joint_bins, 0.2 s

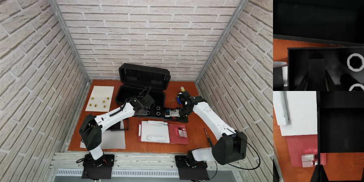R joints 13 81 68 -74 -9 -72, 233 -222 149, 2 17 -99, 100 -8 0, 3. L joints -51 98 84 -53 -20 -42, 297 35 167, 48 -6 -87, -9 -100 2, 23. Camera -118 60 895, 63 0 -78, 1 -100 1

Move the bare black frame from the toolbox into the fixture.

121 118 118 127 128 117 0 117 129 126 127 123 114 0
